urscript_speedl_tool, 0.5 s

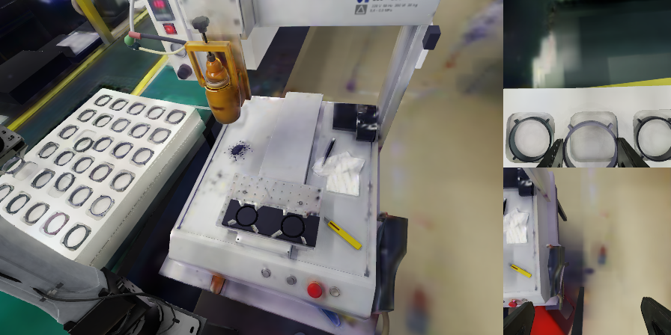R 332 202 113, 15 88 45, 95 0 -31, 92. L -631 369 344, -46 87 21, 43 1 90, 46. Camera 522, -12 80 58, 99 15 0

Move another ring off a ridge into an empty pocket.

speedl(in_tool([0.000, 0.000, 0.000, 0.00, 0.00, 0.00]), a=5) # right
rq_move(0) # right
speedl(in_tool([-0.004, 0.001, 0.009, 0.00, 0.00, 0.00]), a=5) # left
rq_move(148) # left
